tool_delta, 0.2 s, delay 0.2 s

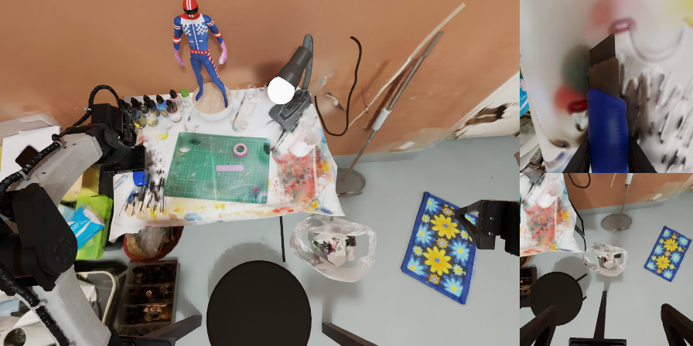R 367 399 104, 0 88 47, 100 1 -2, 94. L -363 697 333, -5 98 21, 99 3 12, 33. Camera 712, 0 91 41, 100 0 0

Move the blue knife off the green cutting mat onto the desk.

R500500500 L496506503495499502525
